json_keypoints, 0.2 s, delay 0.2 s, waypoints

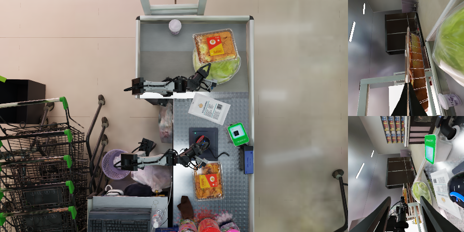R 351 -5 258, 62 77 -14, -11 -9 -99, 57. L 210 448 269, 33 94 -8, -11 -5 -99, 3. Camera 159 61 1976, -3 2 -100, 94 35 -2
{"right": {"points": [276.8, -97.5, 274.8, 355.4, -1.3, 296.5, 346.5, -8.0, 219.8]}, "left": {"points": [169.4, 335.7, 279.5, 208.4, 447.8, 258.2, 210.9, 448.9, 280.6]}}

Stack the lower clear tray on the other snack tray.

{"right": {"points": [295.6, -23.2, 279.6, 373.7, 69.8, 314.2, 370.7, 68.5, 236.2]}, "left": {"points": [188.2, 258.3, 301.8, 286.6, 326.3, 287.9, 287.4, 326.2, 307.9]}}
